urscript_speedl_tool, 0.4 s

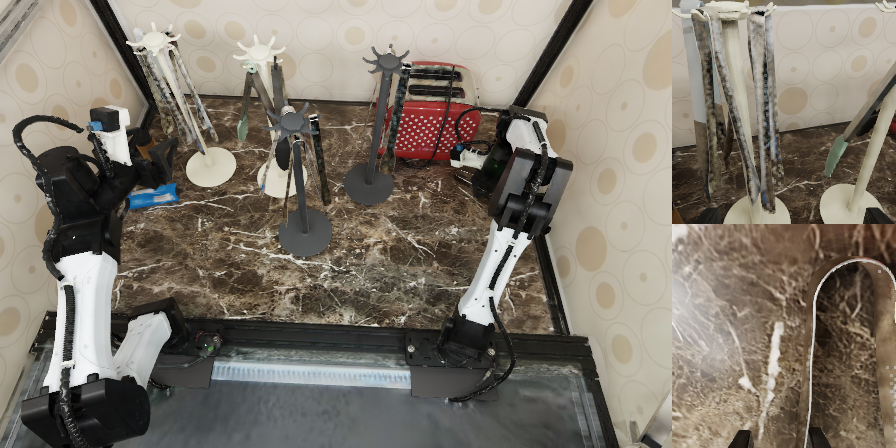R 407 830 562, -3 100 -5, 62 6 78, 28. L -332 540 472, 29 14 95, 96 -1 -29, 73. Camera 862, 2 88 48, 100 -2 0

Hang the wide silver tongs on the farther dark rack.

speedl(in_tool([-0.002, 0.003, 0.031, -0.01, 0.01, 0.01]), a=5) # right
rq_move(175) # right
speedl(in_tool([0.000, 0.000, 0.000, 0.00, 0.00, 0.00]), a=5) # left
rq_move(52) # left
